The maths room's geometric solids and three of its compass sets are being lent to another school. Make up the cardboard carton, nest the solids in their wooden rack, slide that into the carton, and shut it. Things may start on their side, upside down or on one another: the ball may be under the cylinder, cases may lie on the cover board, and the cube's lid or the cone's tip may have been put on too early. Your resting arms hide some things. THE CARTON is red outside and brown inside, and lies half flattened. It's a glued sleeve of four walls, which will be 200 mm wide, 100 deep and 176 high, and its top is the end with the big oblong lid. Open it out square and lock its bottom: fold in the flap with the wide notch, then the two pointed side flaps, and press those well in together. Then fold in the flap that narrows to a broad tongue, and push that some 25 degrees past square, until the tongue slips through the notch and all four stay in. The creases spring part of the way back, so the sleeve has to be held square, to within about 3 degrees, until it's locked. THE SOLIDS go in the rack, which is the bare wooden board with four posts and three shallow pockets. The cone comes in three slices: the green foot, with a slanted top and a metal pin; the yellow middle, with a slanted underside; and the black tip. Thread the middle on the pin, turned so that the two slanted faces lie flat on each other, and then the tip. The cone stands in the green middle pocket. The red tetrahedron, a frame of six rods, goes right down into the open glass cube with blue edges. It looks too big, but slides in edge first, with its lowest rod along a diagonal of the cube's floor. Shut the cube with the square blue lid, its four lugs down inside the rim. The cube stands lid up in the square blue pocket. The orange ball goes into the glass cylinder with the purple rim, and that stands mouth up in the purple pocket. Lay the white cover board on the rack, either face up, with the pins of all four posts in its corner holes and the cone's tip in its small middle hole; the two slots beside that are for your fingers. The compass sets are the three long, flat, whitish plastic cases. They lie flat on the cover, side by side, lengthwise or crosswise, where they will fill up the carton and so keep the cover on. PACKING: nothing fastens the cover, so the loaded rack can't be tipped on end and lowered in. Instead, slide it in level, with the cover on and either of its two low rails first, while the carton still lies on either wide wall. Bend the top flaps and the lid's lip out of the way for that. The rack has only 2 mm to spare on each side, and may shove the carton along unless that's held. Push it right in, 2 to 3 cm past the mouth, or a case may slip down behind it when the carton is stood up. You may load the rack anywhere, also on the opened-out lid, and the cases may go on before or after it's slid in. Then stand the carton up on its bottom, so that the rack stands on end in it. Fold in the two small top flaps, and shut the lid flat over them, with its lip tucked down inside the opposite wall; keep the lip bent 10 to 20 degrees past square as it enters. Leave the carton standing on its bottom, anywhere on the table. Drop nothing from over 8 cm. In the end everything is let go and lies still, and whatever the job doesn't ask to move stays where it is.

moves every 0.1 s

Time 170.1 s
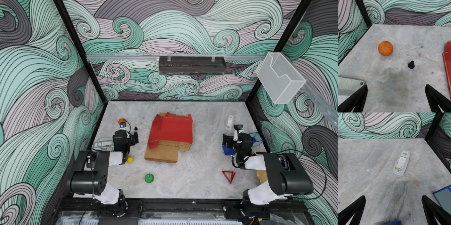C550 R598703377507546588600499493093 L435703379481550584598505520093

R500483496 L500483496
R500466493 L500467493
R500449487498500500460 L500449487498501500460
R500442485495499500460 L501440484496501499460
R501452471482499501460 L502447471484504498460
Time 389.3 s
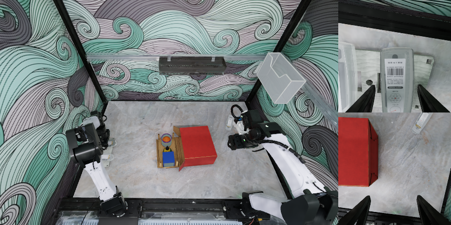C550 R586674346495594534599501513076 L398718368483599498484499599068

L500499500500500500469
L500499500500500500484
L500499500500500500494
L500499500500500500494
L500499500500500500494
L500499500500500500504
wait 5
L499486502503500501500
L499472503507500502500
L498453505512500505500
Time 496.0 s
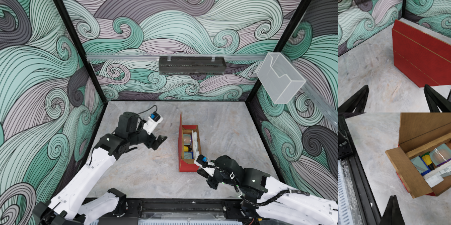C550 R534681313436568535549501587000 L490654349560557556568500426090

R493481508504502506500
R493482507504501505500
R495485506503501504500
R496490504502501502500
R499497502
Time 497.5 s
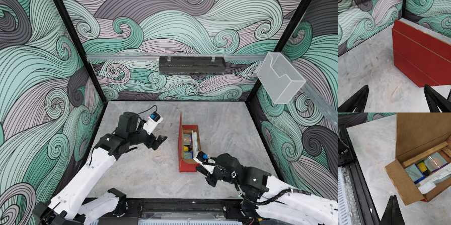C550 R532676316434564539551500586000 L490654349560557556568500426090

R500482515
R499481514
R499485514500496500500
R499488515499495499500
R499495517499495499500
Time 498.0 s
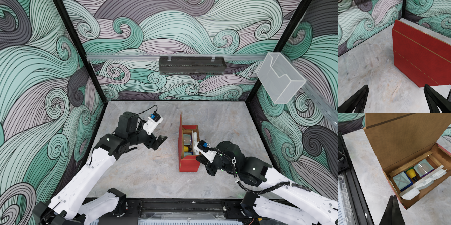C550 R533669325435563541554501584000 L490654349560557556568500426090

R498498518499495499500
R498504518500495499500
R497507519501495500500
R496512517502496501500
R496516516503496501500
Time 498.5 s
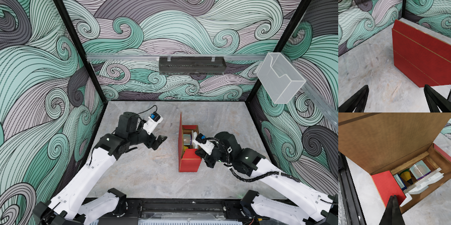C550 R532671333435565539552502585000 L490654349560557556568500426090

R496513510503497501500
R498512504501497500500
R499508500
R500507498
R500508497
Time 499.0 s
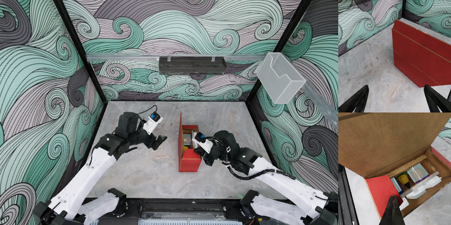C550 R532672335434563540552500586000 L490654349560557556568500426090

R500509497
R500509497
R501508497
R501506497
R501504497
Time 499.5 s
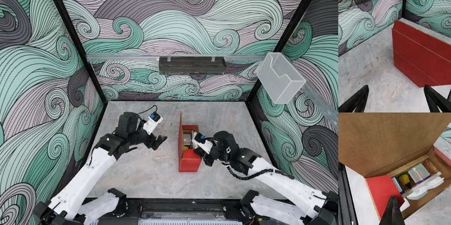C550 R532673335433563539550500587000 L490654349560557556568500426090

R501503498
R501503498
R501503498
R501503498
R501503498
R501503498
R501503498
R501502499
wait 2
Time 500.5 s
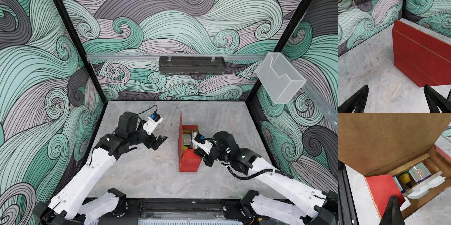C550 R532674335433564538550500587000 L490654349560557556568500426090

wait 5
R501487499504500503500
R502474498508500507500
R504456496511501510540
R504441495514502512540
R498423501506509508529
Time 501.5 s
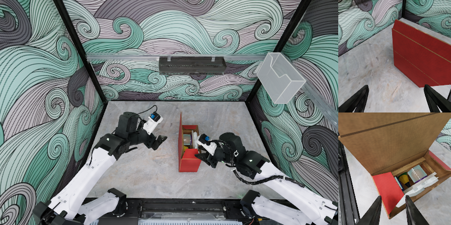C550 R534666332431559542551498586040 L490654349560557556568500426090

R493409509497517504505
R488407513490524501500
R493423513484531497500
R498463509480538492500
R501488508481544490500
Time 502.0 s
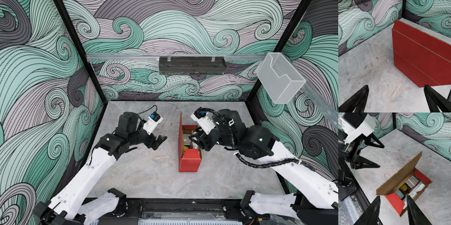C550 R524635336443565550571508570043 L490654349560557556568500426090

R503504505486547490500
R504504506493549491500
R505495506503545495500
R505489506509541498500
R502486503517538501500
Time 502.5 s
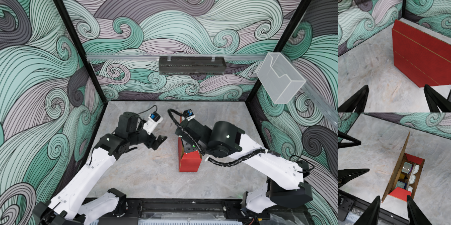C550 R519640334480577560595501531043 L490654349560557556568500426090

R495483500523537504500
R493488505525532505500
R494491512525527507500
R502494525520520507500
R505496532515513507500
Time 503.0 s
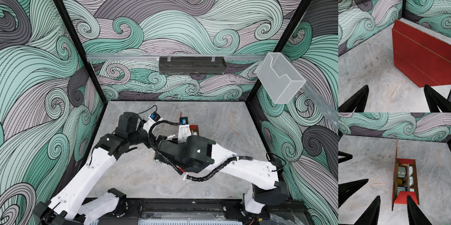C550 R515643334500564577600496503043 L490654349560557556568500426090

R503494526511508506500
R501488518509505507500
R499479510509502507500
R500480507508502506500
R501481506508501505500
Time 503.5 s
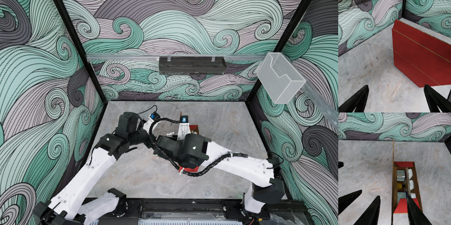C550 R515645339503562578600498498043 L490654349560557556568500426090

R501481505507501505500
R502483504506501504500
R502488503504501503500
R501493502503501501500
R499497501
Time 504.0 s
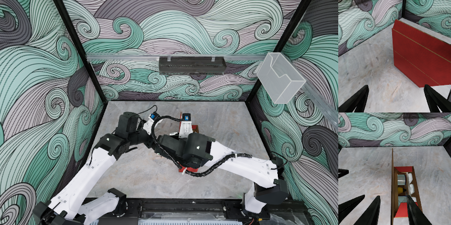C550 R516641340502557582600501497043 L490654349560557556568500426090

hold
hold
hold
hold
R499502499
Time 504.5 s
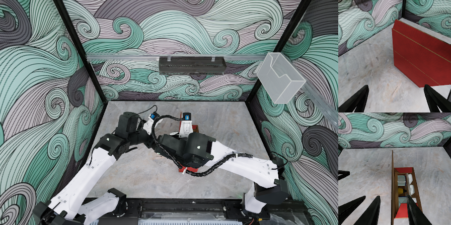C550 R516640340501557582600502497043 L490654349560557556568500426090

R499507505
R499511510499499500500
R498516515
R498518517
R497515516499497501500
R495514515498496502500
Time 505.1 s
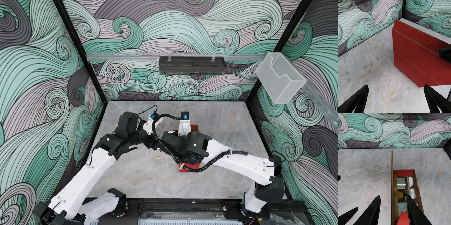C550 R516645346503556583600499496043 L490654349560557556568500426090

R496510509498496502500
R495505504498497503500
R496503499498497503500
R497503498498498502500
R498503498498498502500
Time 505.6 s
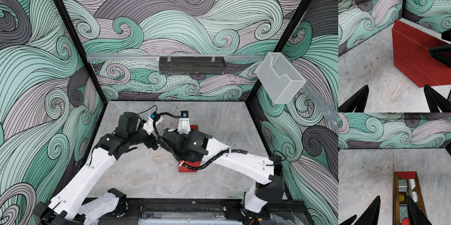C550 R515646348502555583600501497043 L490654349560557556568500426090

R499504497497498501500
R499504497498498501500
R500503498
hold
hold
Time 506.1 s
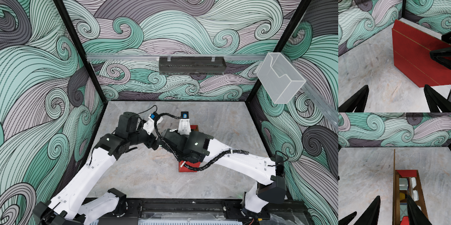C550 R515647348500557582600502499043 L490654349560557556568500426090

hold
hold
hold
R500500501500500500460
R500500501500500500460
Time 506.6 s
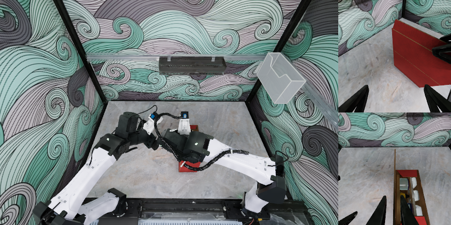C550 R515647348499557582600502499012 L490654349560557556568500426090

R500500500500500500478
hold
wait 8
R502500500500500509498
R503500500500500518498
R503501501500500527498
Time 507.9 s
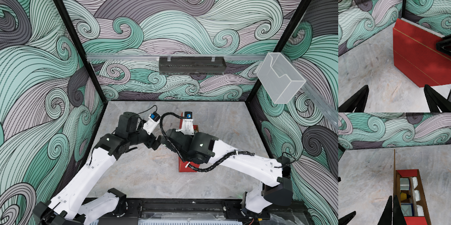C550 R517647348495556582599511499003 L490654349560557556568500426090

R499501501500499532498
R494501501500499535498
R489500501499499538498
R486500501499498538498
R486501501499498539498
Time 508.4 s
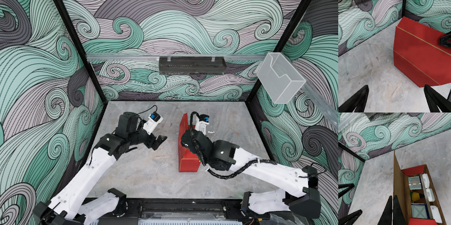C550 R522648348474549583588547499003 L490654349560557556568500426090

R485501501499498539498
R485501501499498539498
R485502501499497539498
R487502501499497539498
R488502501499497537498
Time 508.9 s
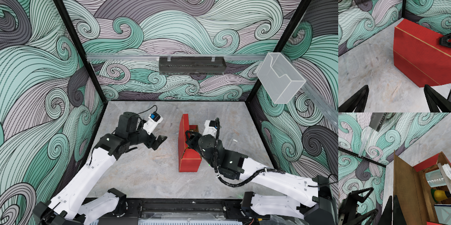C550 R522649348455532584557582499003 L490654349560557556568500426090

R488502501499497536498
R488502501499497533498
R489502501500497531498
R491502501500497529498
R492502501500497528498
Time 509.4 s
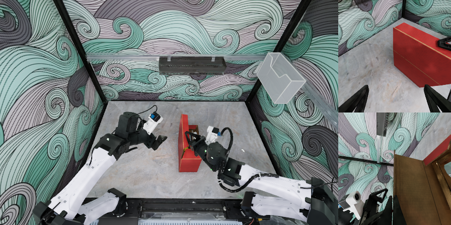C550 R522651348447512584522598500003 L490654349560557556568500426090

R493501501500497520498
R492500501500497512498
R492498501499497502528
R492498501499497495528
R493497501499498490519
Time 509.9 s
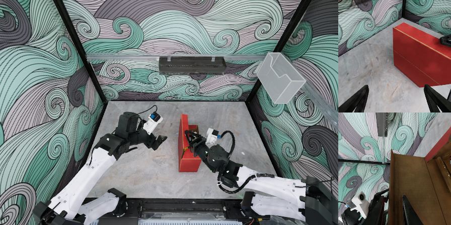C550 R521652348445508583514599499029 L490654349560557556568500426090

R493495501500498487500
R494494501501498486500
R494497500500498484500
R495498499500498488500
R496498499500499492500
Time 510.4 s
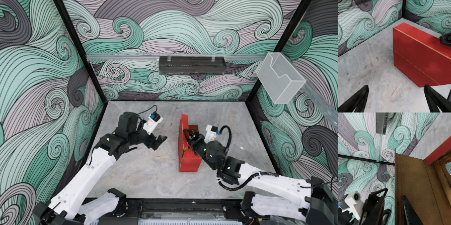C550 R520650348446515583526596499029 L490654349560557556568500426090

R502498492500499495500
R508494484
R513490477
R515492475
R511502484500501497500
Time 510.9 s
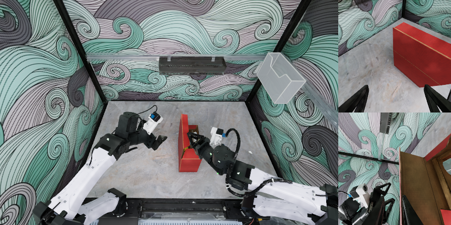C550 R524646341444514582527596501029 L490654349560557556568500426090

R505508493499502496500
R501511499498502496500
R499509500498501497500
R498507500
R497506500
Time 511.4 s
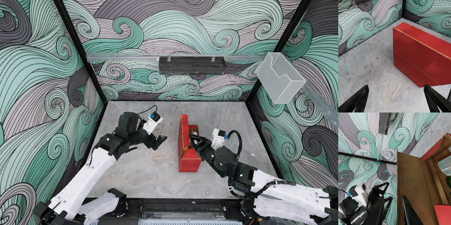C550 R526647340446516583529596500029 L490654349560557556568500426090

R497505500
R498503500
hold
hold
hold
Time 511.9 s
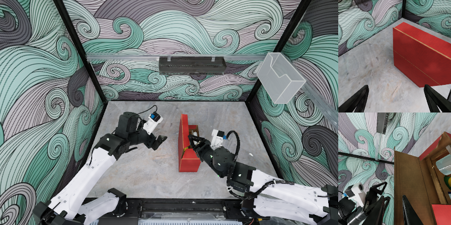C550 R525648340446518582531595499029 L490654349560557556568500426090

R506493491 L503504500494499496500
R512488482 L507507500488498491500
R516481480503497498470 L510510500483497486500
R519477485505495496470 L512511500481496484500
R514490501509490490489 L514511500479496481500
